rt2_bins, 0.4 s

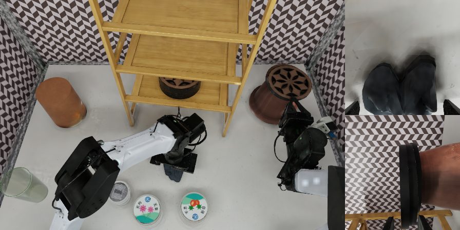R 426 -363 175, 99 -13 -3, -3 0 -100, 27. L 286 -2 17, -1 0 -100, -24 -97 0, 94. Camera 2 -8 830, 51 1 -86, 1 -100 -1

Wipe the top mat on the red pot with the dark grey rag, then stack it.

0 131 127 128 128 128 128 185 128 128 128 128 128 128 1
